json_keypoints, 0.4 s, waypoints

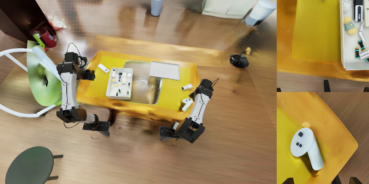R 215 -457 624, 22 -35 -91, -82 -57 2, 64. L 275 355 741, 44 -1 -90, 1 -100 2, 92. Camera -198 -32 1433, 48 2 -88, 8 -100 2
{"right": {"points": [188.0, -415.3, 733.1, 249.3, -433.5, 623.2, 180.2, -480.9, 624.5]}, "left": {"points": [222.2, 356.4, 848.2, 275.9, 298.7, 741.8, 274.4, 410.8, 739.3]}}

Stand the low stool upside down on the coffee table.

{"right": {"points": [146.9, -409.5, 739.9, 210.0, -424.1, 630.3, 142.7, -475.7, 631.3]}, "left": {"points": [222.2, 356.4, 848.3, 276.0, 298.7, 741.9, 274.5, 410.9, 739.4]}}
